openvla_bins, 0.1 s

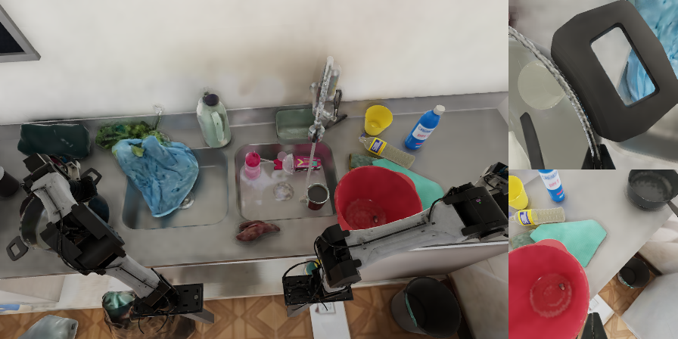R 482 85 684, 44 -5 90, 76 55 -34, 0. L -529 84 945, -5 22 97, 92 -38 13, 5. Camera 988, -2 -51 -86

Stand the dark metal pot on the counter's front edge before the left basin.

128 128 128 128 128 128 0 128 128 128 128 128 128 0
